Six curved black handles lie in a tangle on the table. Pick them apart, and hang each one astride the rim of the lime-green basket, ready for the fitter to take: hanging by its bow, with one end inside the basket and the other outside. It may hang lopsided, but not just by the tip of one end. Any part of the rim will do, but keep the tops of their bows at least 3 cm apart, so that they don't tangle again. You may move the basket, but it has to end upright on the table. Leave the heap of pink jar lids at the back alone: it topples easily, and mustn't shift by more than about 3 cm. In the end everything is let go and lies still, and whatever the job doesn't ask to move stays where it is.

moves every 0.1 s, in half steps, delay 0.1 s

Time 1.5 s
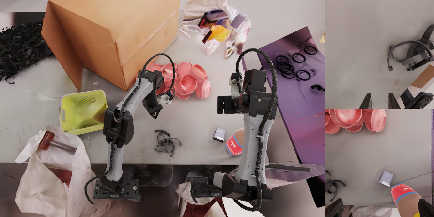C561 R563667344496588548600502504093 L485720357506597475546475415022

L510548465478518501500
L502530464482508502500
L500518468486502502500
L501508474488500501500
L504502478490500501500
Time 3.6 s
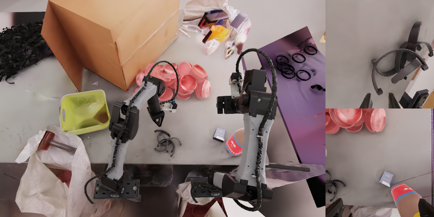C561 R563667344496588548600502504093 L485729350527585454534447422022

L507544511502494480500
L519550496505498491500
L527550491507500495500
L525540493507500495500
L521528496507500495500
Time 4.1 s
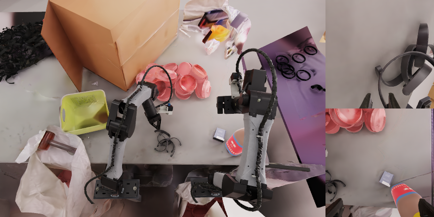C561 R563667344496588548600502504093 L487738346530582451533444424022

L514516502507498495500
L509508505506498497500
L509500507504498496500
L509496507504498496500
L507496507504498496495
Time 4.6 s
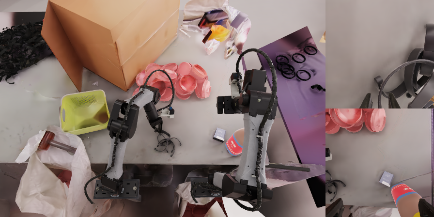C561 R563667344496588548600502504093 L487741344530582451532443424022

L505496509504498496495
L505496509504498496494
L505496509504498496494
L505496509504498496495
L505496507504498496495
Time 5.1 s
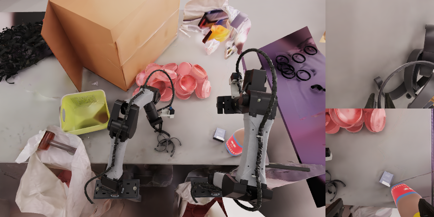C561 R563667344496588548600502504093 L488741345530582452532443424010

L504496504504500498495
L502494504504500498495
L502494504
L502494504
L502494504
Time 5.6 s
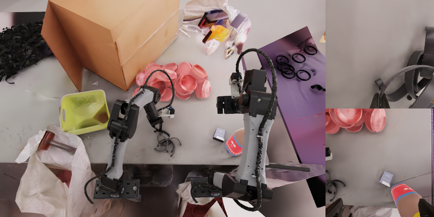C561 R563667344496588548600502504093 L488741345531582453532444424004

L500494502
L497484494498500502507
L493474487494500503500
L492454483491500505500
L492436479489500505500
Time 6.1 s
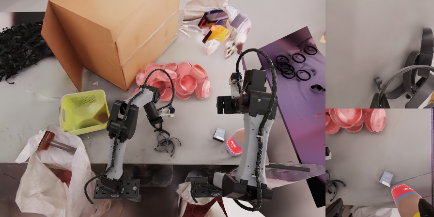C561 R563667344496588548600502504093 L488737344531582452533444424004

L496418496496500502500
L503408508504500498500
L501432506
L498460498
L495486489494500503500
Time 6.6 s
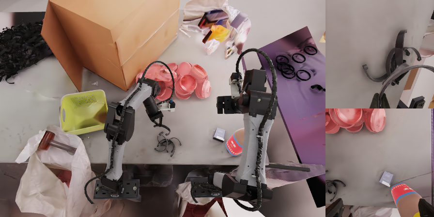C561 R563667344496588548600502504093 L489725346533584456532446422004

L497496494494500503500
L498498496494500503500
hold
hold
L498506498
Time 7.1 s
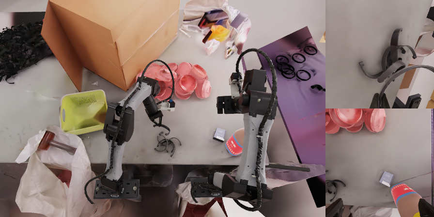C561 R563667344496588548600502504093 L488723346532583455532446423004

L498508498
L498510500
L500510500
L500508500
hold
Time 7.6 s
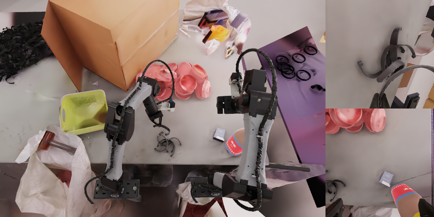C561 R563667344496588548600502504093 L488724345531582453533444424004

hold
hold
L480498514517500496500
L459496527529500491500
L420482533546494487500
L389458542558490484500
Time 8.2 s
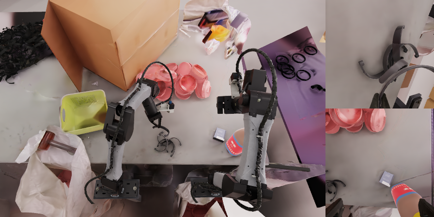C561 R563667344496588548600502504093 L482725345535584459533448421004

L362440545571486482500
L352436546574488482500
L349442537572488484500
L349448535572488484500
L355448532572488484500
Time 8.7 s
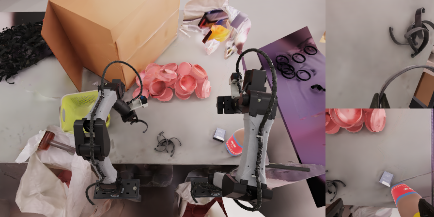C561 R563667344496588548600502504093 L453715350546589496543474414004

L359446532574490482500
L361442534576488483500
L359440534576488483500
L357440534578486485500
L357438534578486487500
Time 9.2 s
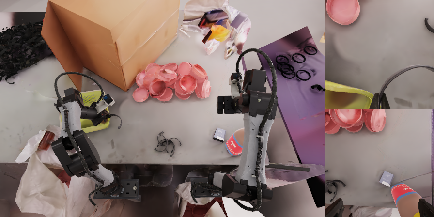C561 R563667344496588548600502504093 L421707354552577538558501419004

L353440538580484489500
L346444541578482489500
L338446542580480491500
L334444539579478493500
L329448537579478497500
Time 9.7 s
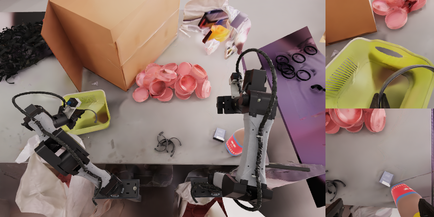C561 R563667344496588548600502504093 L389702359547550573574522437004

L325452534579478499500
L331460533574480504500
L338466528570482506500
L377484518558486507500
L413504504548492505500
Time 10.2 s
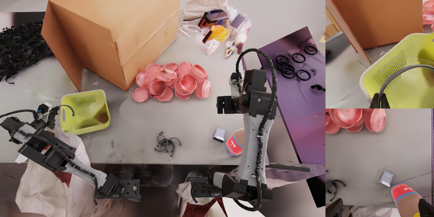C561 R563667344496588548600502504093 L358703365533519593585537462004

L452536495530496499500
L471560491516498498500
L483552488508500499500
L491530489506500503500
L495504489507500507500
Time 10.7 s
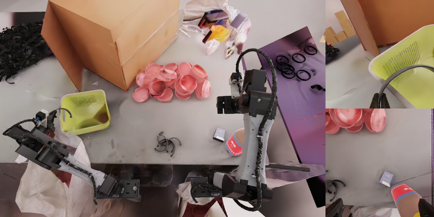C561 R563667344496588548600502504093 L353715365532510594588533467004

L495494489507500509500
L495496489507500507500
L495496489505500507500
L497496490505500507500
L497498488506500505500
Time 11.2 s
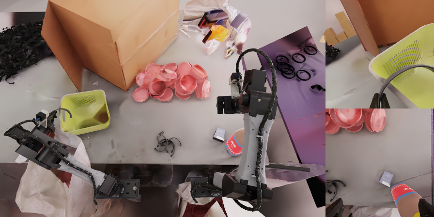C561 R563667344496588548600502504093 L352714365531509594588534467004

L497498490505500507500
L497496494504500504500
L498494498
hold
hold
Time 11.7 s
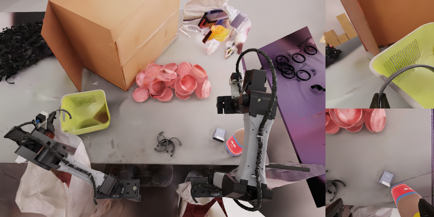C561 R563667344496588548600502504093 L352714363531508595587536468004

hold
L500498500500500502516
L500498500500500502516
L500498500500500500510
hold
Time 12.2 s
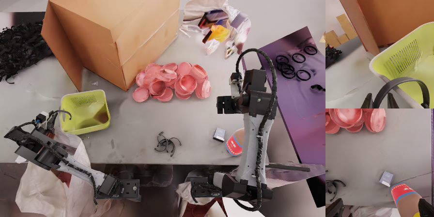C561 R563667344496588548600502504093 L352714363531508595587537468020

hold
hold
hold
hold
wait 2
L505498491497502494500
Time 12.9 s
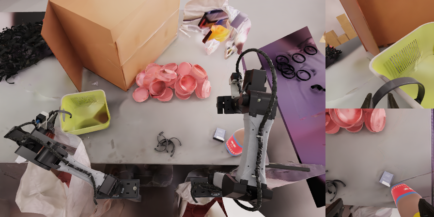C561 R563667344496588548600502504093 L352714363531508595587537468020

L510496481493502487500
L508474469491504491500
L504450462490504499500
L518424464488508517500
L546422465485512526500
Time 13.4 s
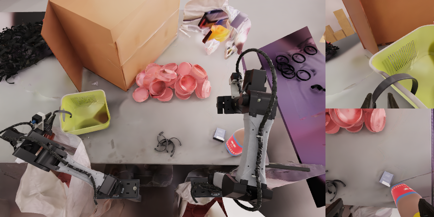C561 R563667344496588548600502504093 L350710359532512594588533466020

L589450462480514532500
L616476455476516537500
L641502450470516535500
L653518451466518532500
L659526450464518530500
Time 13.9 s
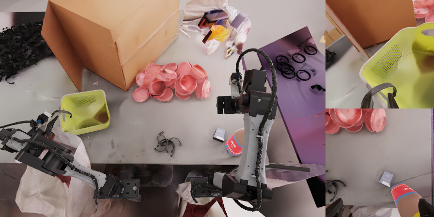C561 R563667344496588548600502504093 L373702350536531588576546453020

L655528449465516528500
L651528445463514526500
L649530445463512526500
L645534442461510524500
L644538440459506522500
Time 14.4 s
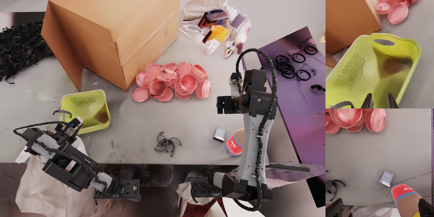C561 R563667344496588548600502504093 L402704341537551578563547439020

L636540441455500521500
L630542438454494519500
L617542441453486521500
L608544440453478523500
L603540447459474525500
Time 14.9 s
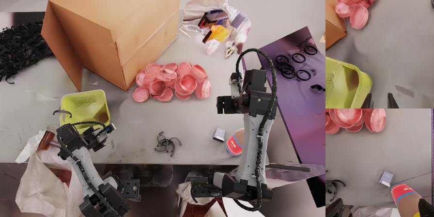C561 R563667344496588548600502504093 L434708330533571562550543425020

L598534457467468526500
L605530464475472525500
L610528470479476524500
L618528471481484524500
L628524476485492522500
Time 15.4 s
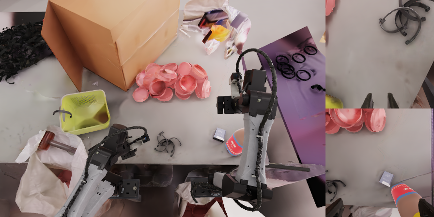C561 R563667344496588548600502504093 L466714317528586542532533411020

L628516486492500519500
L630514493496506514500
L591526510501504508500
L562532525504506502500
L523532527506500503500
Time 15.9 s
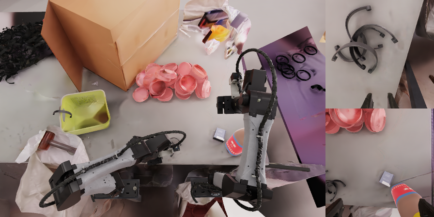C561 R563667344496588548600502504093 L488723311518595527518524405020

L506530521506500505500
L496520514506500505500
L495512511506500505500
L497506512508500503500
L497506512508502503500
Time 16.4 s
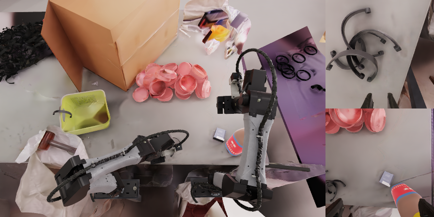C561 R563667344496588548600502504093 L489726313518595527519524405020

L495506509506502505500
L495504509506502505500
L495504509506500505500
L495502507506500505500
L495502506
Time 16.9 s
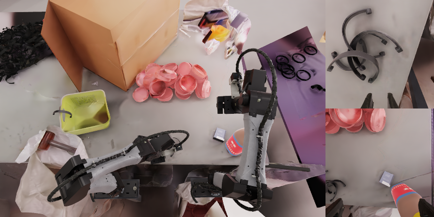C561 R563667344496588548600502504093 L489727314517594529518526405020

L498502502
L498502500
hold
hold
hold
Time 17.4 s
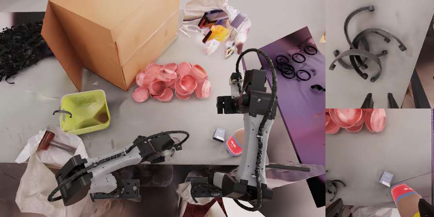C561 R563667344496588548600502504093 L489727314516594530518527405020

hold
L520522516503492490500
L541544533506486483500
L535558532506488487500
L527556529503492492500
L517536524503496492500
L514528520503496494500
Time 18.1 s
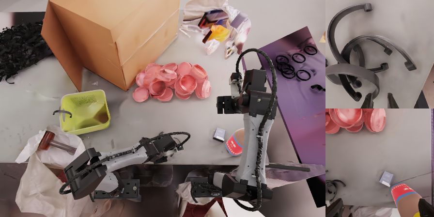C561 R563667344496588548600502504093 L491738317516594530522527406020

L507518511500498496500
L505514507
L502508504498498500500
L500506502
L502504500498500500495
